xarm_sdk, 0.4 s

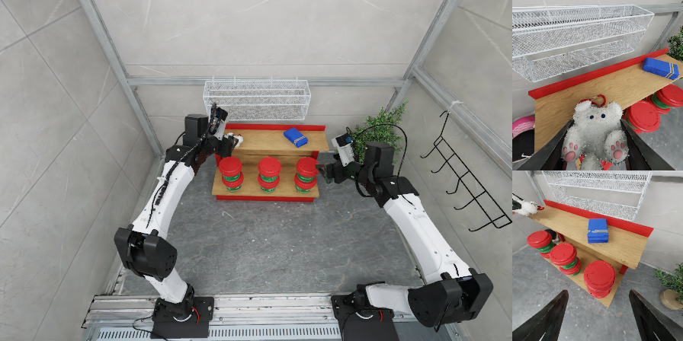R 386 -191 323, 76 48 -44, 53 -85 -1, 81. L 472 152 353, 77 -44 -45, -49 -87 1, 60. Camera -118 64 879, 64 -1 -77, -1 -100 0
right.set_servo_cartesian([386.1, -190.6, 322.5, -178.8, -63.7, 30.8])
right.set_gripper_position(726)
left.set_servo_cartesian([472.3, 152.1, 353.1, 178.1, -63.1, -27.8])
left.set_gripper_position(541)

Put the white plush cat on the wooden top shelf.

right.set_servo_cartesian([386.2, -190.6, 322.7, -178.8, -63.7, 30.9])
right.set_gripper_position(720)
left.set_servo_cartesian([504.7, 152.6, 352.8, 178.9, -63.0, -30.2])
left.set_gripper_position(173)
